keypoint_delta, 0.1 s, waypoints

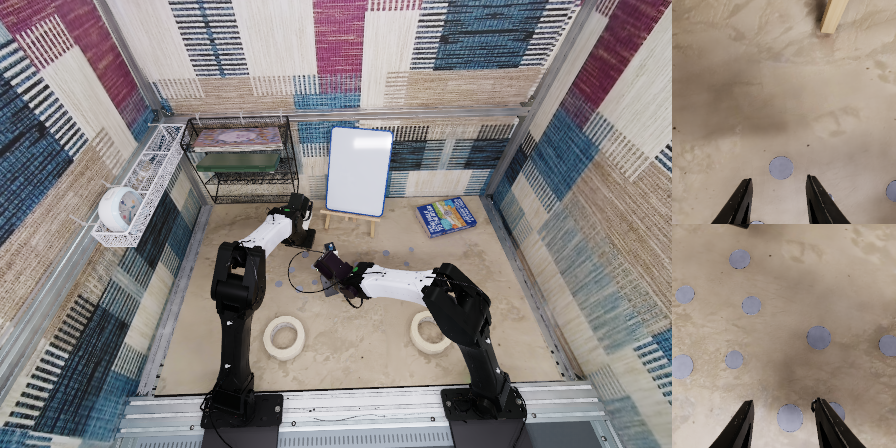R -25 857 469, -23 82 53, 94 4 35, 41. L -128 851 605, 9 94 33, 97 -1 -24, 40. Camera 908, -1 78 63, 100 2 0

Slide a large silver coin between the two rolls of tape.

R500501499504499504495499501 L502504499497503496497501497
